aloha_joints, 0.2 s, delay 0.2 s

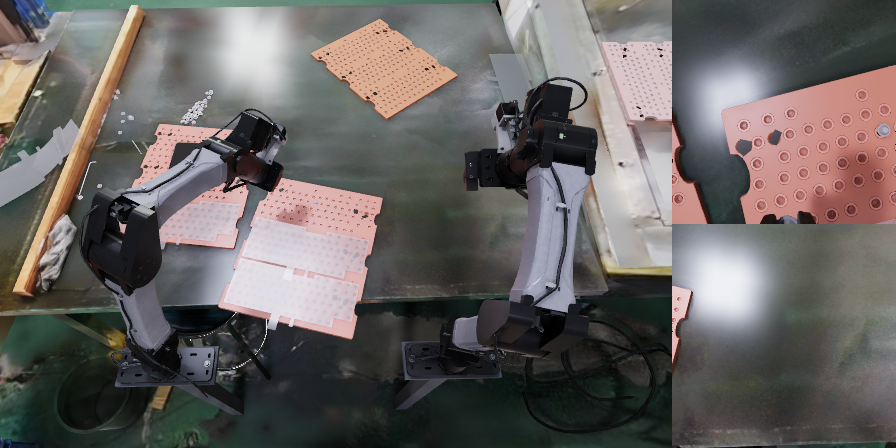R joints -14 76 99 -85 -5 -12, 273 -358 307, 47 -1 -88, -1 -100 0, 92. L joints -28 106 85 -38 0 1, 415 91 127, 46 -23 -86, -48 -88 -2, 11. Camera -194 -45 932, 51 -2 -86, -2 -100 1
[-0.491, 1.846, 1.482, -0.655, -0.001, 0.009, 0.12, -0.236, 1.333, 1.724, -1.476, -0.086, -0.202, 1.00]

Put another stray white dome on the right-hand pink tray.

[-0.586, 1.884, 1.461, -0.577, 0.013, -0.004, 0.08, -0.236, 1.333, 1.724, -1.476, -0.086, -0.202, 1.00]
